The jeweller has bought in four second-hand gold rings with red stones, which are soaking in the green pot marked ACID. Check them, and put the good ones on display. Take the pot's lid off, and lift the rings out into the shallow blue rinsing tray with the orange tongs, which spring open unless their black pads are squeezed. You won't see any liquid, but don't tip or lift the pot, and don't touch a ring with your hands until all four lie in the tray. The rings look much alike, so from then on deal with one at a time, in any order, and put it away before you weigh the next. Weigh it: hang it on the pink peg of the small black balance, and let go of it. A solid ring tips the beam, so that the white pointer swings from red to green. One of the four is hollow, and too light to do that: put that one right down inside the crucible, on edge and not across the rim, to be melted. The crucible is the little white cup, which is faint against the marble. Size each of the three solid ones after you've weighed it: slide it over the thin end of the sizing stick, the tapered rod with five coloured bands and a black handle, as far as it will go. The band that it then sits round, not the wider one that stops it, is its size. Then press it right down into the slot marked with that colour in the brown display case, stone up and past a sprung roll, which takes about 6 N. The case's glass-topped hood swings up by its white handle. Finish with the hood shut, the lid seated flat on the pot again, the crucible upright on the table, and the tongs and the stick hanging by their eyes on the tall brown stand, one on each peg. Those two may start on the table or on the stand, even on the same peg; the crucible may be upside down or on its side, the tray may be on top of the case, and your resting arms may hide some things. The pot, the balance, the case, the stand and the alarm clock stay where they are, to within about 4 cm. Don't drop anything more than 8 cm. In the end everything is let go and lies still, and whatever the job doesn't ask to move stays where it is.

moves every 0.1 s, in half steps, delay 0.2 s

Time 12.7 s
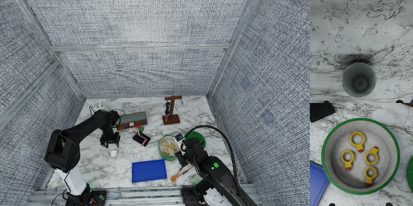C549 R528676314468578553586501551049 L428698328501595470600501506064

hold
hold
hold
hold
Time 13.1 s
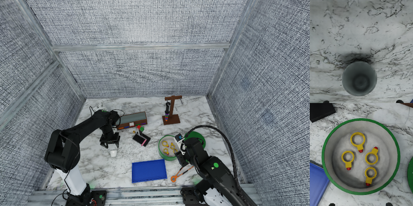C549 R528676314468578553586500551049 L428698327501595469600501506064

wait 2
R512516484500468470507 L501514499504504498500
R520530469501436439507 L501530493507510498500
R523538459499418424500 L502538489507510498500
R523536456496410421500 L505536491510510498500
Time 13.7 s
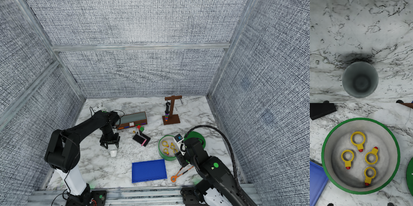C549 R529677313469580552582496557053 L428699326501595468600501505064

R523526459495410428500 L507532501510506498500
R523522462494410432500 L506530505510504498500
R525524460490410437500 L503530503507502498500
R523524459488408438500 L500530494503502500500
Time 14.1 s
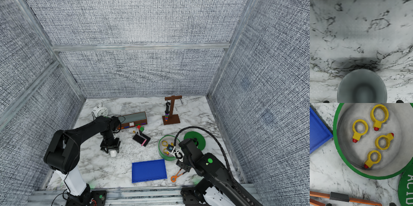C549 R530683308479590538546474585055 L428705322500594467600501502064

R525524458484408440500 L501522496
R525522458481406443500 L503512503
R526522459477406445500 L505506510
R529522459475408448500 L503504508
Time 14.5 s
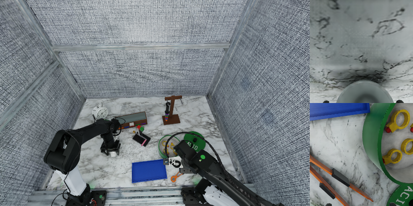C549 R531688302491596526496474596055 L427709320500594467600501502064

R525520460476424455500 L503504505
R521518462477442460500 L502502504
R520508472483464471500
R522502479489480479500
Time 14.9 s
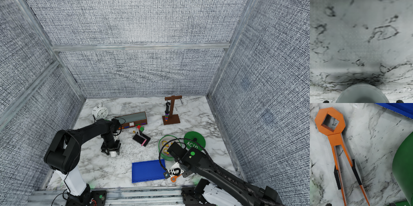C549 R532693298505599514453489588055 L428709321500595468600500502064

R522494485494490486500
R521494486495494488500
R519494485494496489500
R519494485494496489500
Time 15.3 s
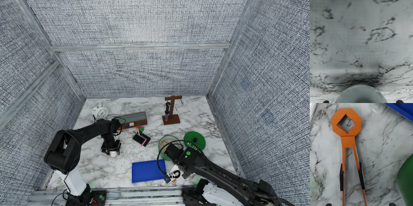C549 R532695297508599512444495583055 L428709321500595469600500502064

R518494486494498489500
R514496491497498492500
R510498492497500495500
R505500497
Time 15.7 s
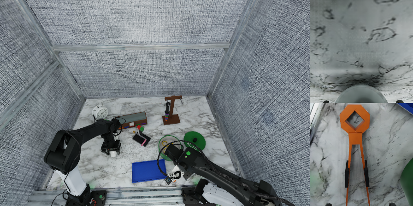C549 R533694295511599511443498582055 L428709321500595469600500502064

hold
hold
hold
hold
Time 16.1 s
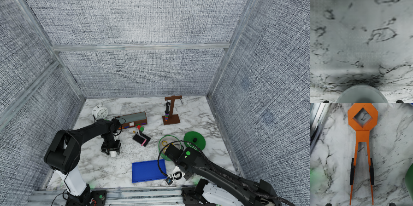C549 R534694295514599510442500582055 L428709321500595469600501501064

hold
R492522512504498504500 L501500501500500500466
R486544522507498507500 L501500501500500500466
R491562522506498505500 L501500501500500500481
R501568514 L501500501500500500489
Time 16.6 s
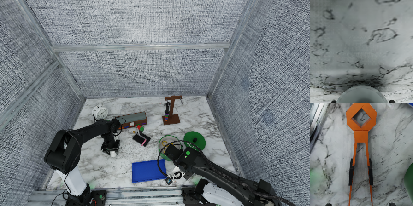C549 R534695295513599510442499581055 L428710321500595469600501501046

R502558513 L501500501500500500489
R502550513 L501500501500500500489
R507548507501502501500 L496472504504500504490
R514548499497502497500 L490442508509500508490
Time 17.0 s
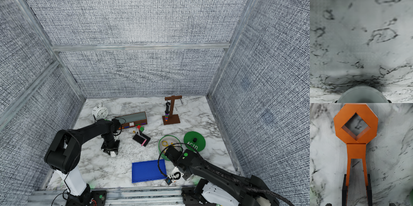C549 R534703297513599511441499581055 L428710321500595469600501501042

R511536497 L491436540545506513490
R507522498 L495434568580512518490
R503512500 L500442581606512520490
R504510498 L503454589618508518490
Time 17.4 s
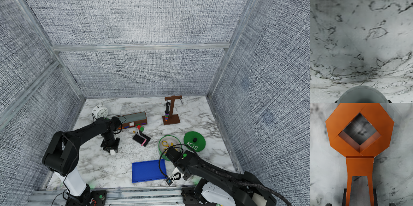C549 R535709297514599509442501581055 L428704324495598478600504498042

R505510497 L505458593624496512490
R507510495 L511452601630488502490
R507508495 L515440600632480487490
R503506497 L518428594632474476490
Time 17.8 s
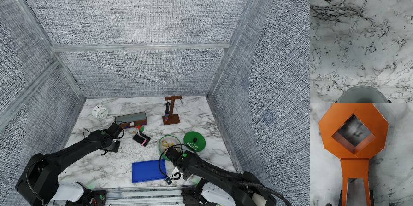C549 R535709297513599510442500581055 L428700329487595528598516492042

L515426578620472462490
L516424566612472453490
L511444548591478453490
L507464534573482458490
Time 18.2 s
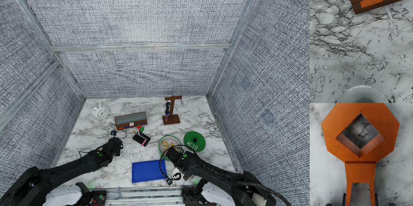C549 R536710297514599510442500581055 L429701335488572569599515502042

L506486524548488468490
L504500517530492479490
L502498515522494485490
L498500511515494489490
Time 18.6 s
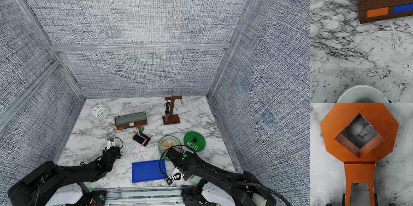C549 R536710297514599510442500581055 L428706335490557581599506509042

L498494509514494491490
L497496503510496492490
L496496499507498493490
L496496496505498494490
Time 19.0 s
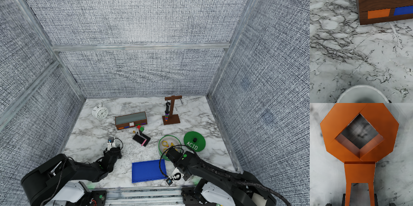C549 R536710297514599510442500581055 L428708336489553584599503511042

L496496496505498494490
L496496496503498494490
L497496497503498494490
hold
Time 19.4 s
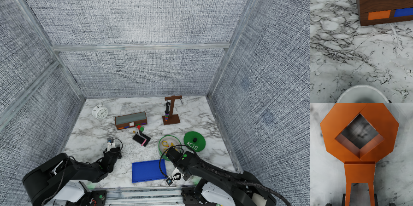C549 R536710297514599510442500581055 L428707336490552584599502511042

hold
hold
hold
hold
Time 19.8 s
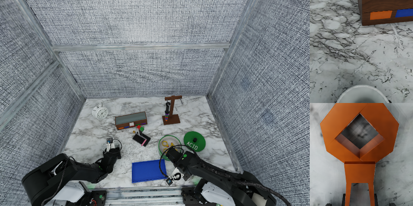C549 R536710297514599510442500581055 L428707336490552585599500512042

L503498503
R503500500500500500460 L503498503500500500523
R501500499500500500460 L503498503501500499523
R500500500500500500462 L503496503501500499516
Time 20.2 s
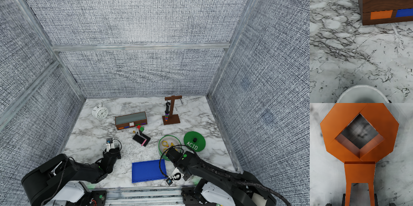C549 R536710297514599510442500581046 L428707336490552585599500512045

R500500500500500500482 L503494505
R500500500500500500484 L503494505
R500500500500500500484 L503494505
R500500500500500500484 L504494504
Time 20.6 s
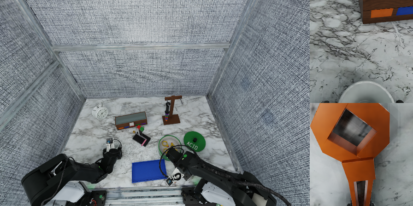C549 R536710297514599510442500581016 L428708335490553584599501512064

L503494505
L503494505
L502494504
L504494504
R514470488494502495490 L489490477492498509500
R526440475488504489490 L472488451481494518500
R515412492498512496490 L480462444484494512500
R499400513511520502490 L484452446486492506500
R485408543535540518490 L504452469486490485500
R478416569554560530490 L519452490487488464500
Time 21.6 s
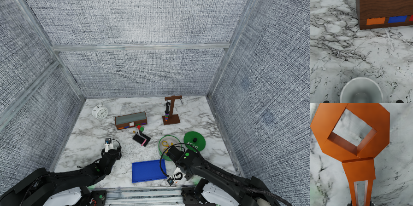C549 R537702296514599509444501583016 L429700332492553585599497510064

R472420588566570543490 L535460526484482437500
R464416602571576553490 L554466548481482416500
R458410610573576563490 L556474564475480405500
R455402616575576570490 L563478567473482401500
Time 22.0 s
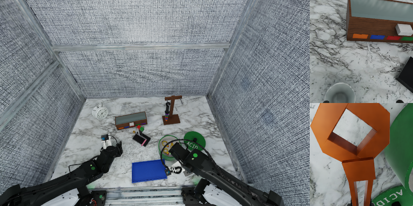C549 R535691303506596529467475591016 L434688334500554584595474516064

R455396616573576577490 L565476569473484398500
R458394613572574584490 L569474570472486397500
R462398608567572590490 L565474569472490400500
R467400602565572596490 L562472572472492405500
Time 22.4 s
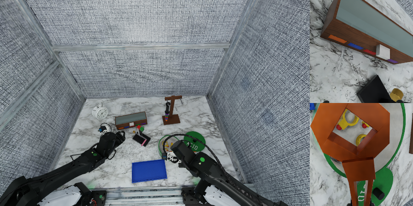C549 R530680316495582557509444582016 L441684345516560578571438533064

R468398598561568603490 L552478568479496425500
R468394592561566609490 L542482567486500441500
R471394587556562615490 L534504558491502468500
R473394581554558619490 L527524554495504488500
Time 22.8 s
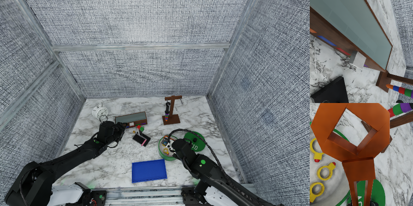C549 R527673327490563577554438558016 L447682357535559573538420547064

R477402573550552623490 L522520536
R482410565546548625490 L512506522
R485424556544540615490 L506490514505502497500
R486432549541534604490 L505486512508502497500
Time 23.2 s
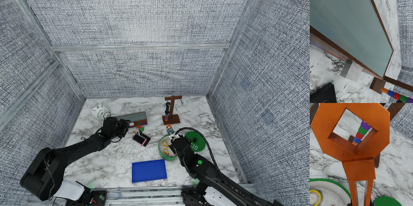C549 R525668335489544589589464529016 L450687363540560569532420551064

R492478530530522565490 L503488511505502497500
R499516516519512533490 L505490510
R500504508517506518490 L502494507
R498476511518504516490 L502496507
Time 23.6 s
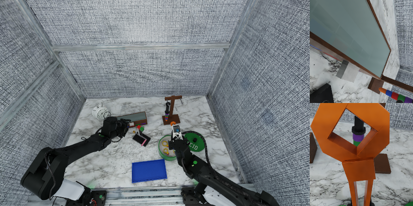C549 R524672339489534593599493514016 L450686364541559570531419550064

R492442517522504520490
R491440519522504520490
R492444517521504519490
R494446516521504519490
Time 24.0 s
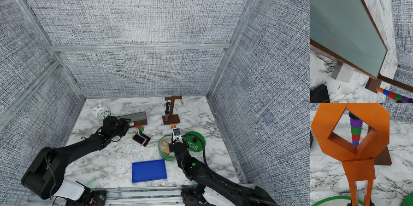C549 R525678339490536593599493513016 L451685365542558570531418549064

R495450514518504516490
R495458512515502513490
R496466510512502511490
R496474507509502508490
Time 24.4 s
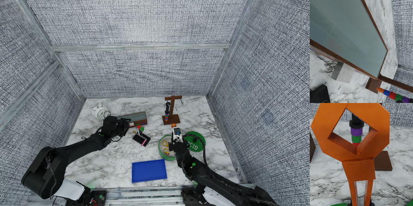C549 R524675340489531594599496512016 L451685365542558570531418549064

R497482503506500505490
R497490503
R497494500
hold
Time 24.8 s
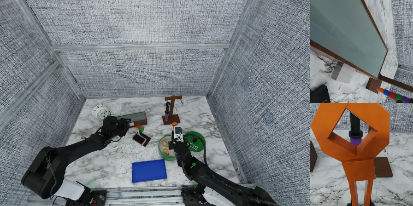C549 R524671341489526596599500511016 L451685365542558570531418548064

hold
hold
R499504499
R499504499
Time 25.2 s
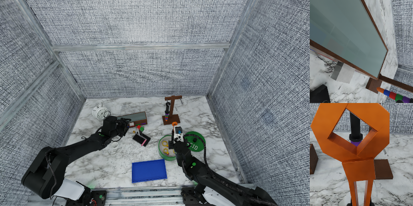C549 R524671341489525596599500511016 L451685365542558570531418548064

R499504499
R499504499
R499504499
R499504499
R499504499
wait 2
R499508501503500503514 L505506512503498500523
R497512503507502507513 L511512526503498500523
R496528502507502507511 L516520536503496500512
R500546497504502504500 L516518539
R505548494 L519518536
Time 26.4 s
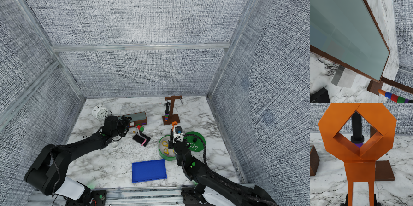C549 R523671341488524596599501512029 L451687367541559570532419549086

R505538494504502504500 L517518534501498499500
R505540491501502501500 L517516529499498499500
R507548490497502497500 L514512523497498500500
R507538490 L509496511496498502500
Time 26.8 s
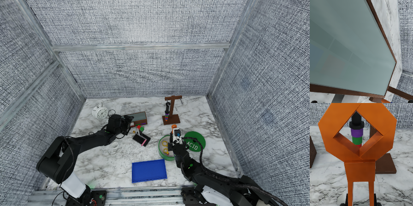C549 R524679341489525596599500512029 L453692372540559570532420550086

R507522490 L503486500492498503500
R507508493 L500478497488498505500
R507506493 L497472497486500506500
R508508494 L496462504489500506500
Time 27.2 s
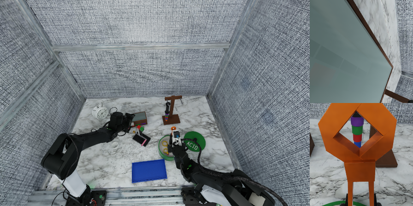C549 R524683341489528595599499512029 L455692376539560569532420551086

R510510492 L498450511492500503500
R507510493 L497442521
R504506496 L496440529497502500500
L496446534499502501500
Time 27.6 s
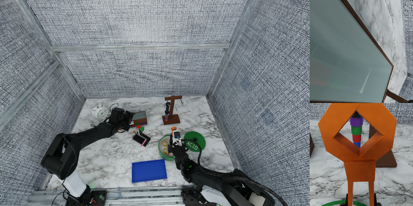C549 R524683340489527596599499511029 L454688377537567565535425557086

L498456536496504502500
L501468538497502500500
R500504500 L501470541
L504476528
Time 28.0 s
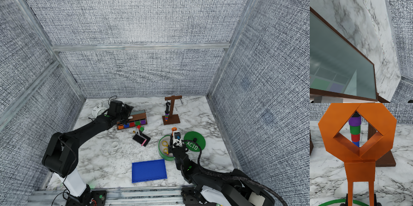C549 R524684340490526596599500511029 L453680384535567565535426557086

L506482514
L508490500
L508490497
L507492498
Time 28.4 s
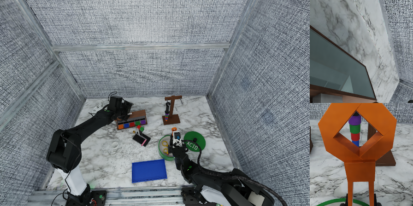C549 R524684340490527596599499511029 L452678389535568565535427558086

L507492498
L507492498
L506492500
L506492500
L503492500
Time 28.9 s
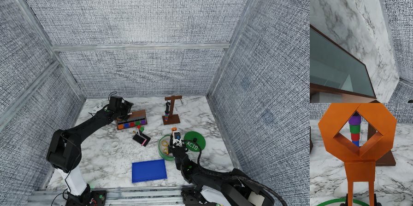C549 R524684340490527596599499511029 L453677389536568564535426558086

L503494500
L501494501
L501494501
L500494500
L501494501
L501494501
L499494501
L499494501
L499494501
L501494501
L501494501
L501494501
L499494501
L500494500
L500494500
R500500500500500500471 L498500509499500501500
R500500500500500500471 L494506519496502504500
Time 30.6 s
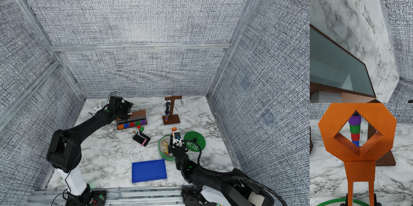C549 R524684340490527596599499511029 L453677389536568564535427558086

R500500500500500500480 L492512530493502505500
R500500500500500500480 L488530535489502506500
R500500500500500500480 L479558535481500510500
L475580528472498513500
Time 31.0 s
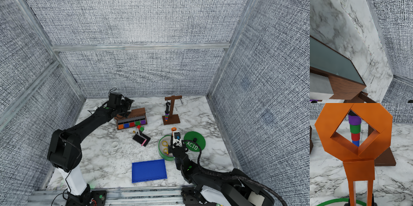C549 R524684340490527596599499511021 L454670393538564567535423554086

R507494495490500491490 L476584527471498511500
R512486492478500480490 L477582528472500510500
R513434501485504487490 L476576530476498508500
R511390512494506497490 L476574530481498507500
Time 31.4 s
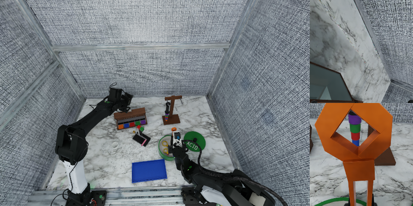C549 R525683339490528595599498511021 L453670401537565566536424554086

R485392492506504511490 L479576511481498507500
R460410470512500522490 L484574497479498505500
R423460433510486522490 L487572488479498505500
R402482415508476524490 L488570486481498507500
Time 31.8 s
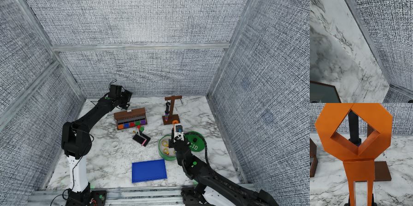C549 R523666340489525596599502511021 L451670408536565567536424554086

R396496401507466519490 L487570488481498507500
R401510395504462514490 L487570488481498507500
R405522393503460505490 L488564489482498505500
R406526392503458500490 L490546491486498504500
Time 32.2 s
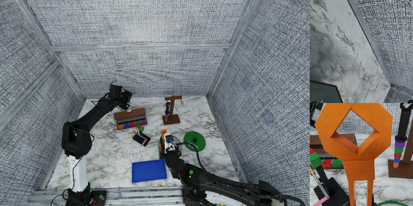C549 R504665324466521592594509533021 L451672408536566565536425556086

R415530397503460497490 L492530490492500503500
R421526402503464497490 L495528490492500503500
R442528429504476501490 L495528490492500503500
R459530453503486505490 L495528490492500503500
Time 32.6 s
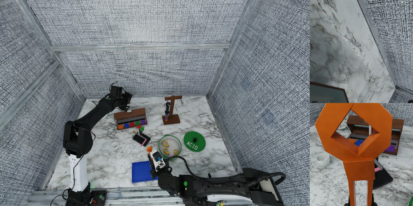C549 R487672305443524578581504558021 L450676407536569564536427558086

R482532481503496508490 L495526490492500503500
R494530495502502510490 L495526490492500503500
R503528503500504506490 L497520492493500502500
R507530504501504501490 L500510494
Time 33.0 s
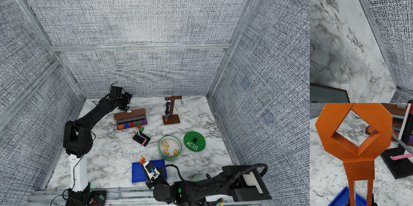C549 R481682297435527571574500567021 L450677407535570562537428559086

R506514503 L507488501
R503502503 L507488501
R504500501 L507488501
R504500501 L506488503
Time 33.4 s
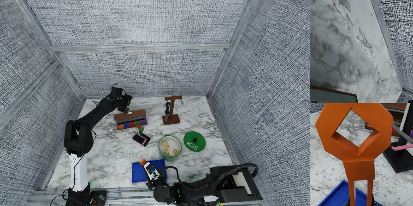C549 R481686297436527572574500567021 L449681406534573560538431562086

R504500501 L503488503
R504500501 L503488503
R504500501 L503488503
L503488503
L503488503
L502488504
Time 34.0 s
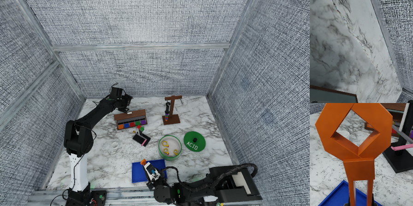C549 R482686297436526572575500567021 L449681406534573560538431562086

L502490504
L500488503
L500490503
L501490501
